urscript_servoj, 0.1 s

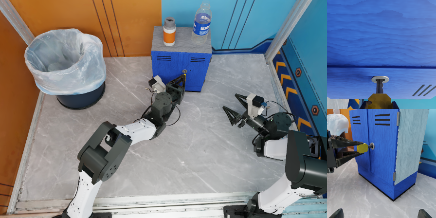R joints -16 104 28 76 -58 1, 392 -269 149, 75 67 0, 67 -75 -1, 75. L joints -41 131 81 51 -10 -90, 501 -86 165, 86 -51 1, -1 2 100, 23. Camera 2 18 860, 47 -3 -88, -5 -100 0
servoj([-0.2798, 1.8182, 0.4955, 1.3276, -1.0080, 0.0162]) # right
rq_move(49) # right
servoj([-0.7099, 2.2853, 1.4081, 0.8919, -0.1798, -1.5756]) # left
rq_move(191) # left

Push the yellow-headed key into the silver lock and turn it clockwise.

rq_move(46) # right
servoj([-0.7026, 2.3028, 1.4565, 0.8520, -0.1654, -1.5750]) # left
rq_move(255) # left
